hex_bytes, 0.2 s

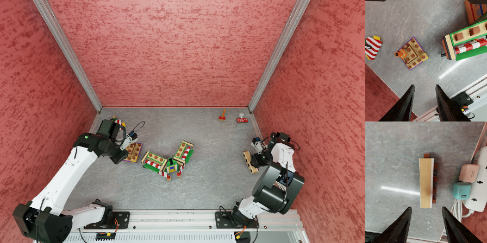R 413 812 380, -5 98 20, 98 0 21, 58. L -278 701 369, 9 94 32, 71 17 -68, 41. Camera 893, 1 77 63, 100 -1 0

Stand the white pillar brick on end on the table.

80080484A7F98047F85DF800800800800800800925
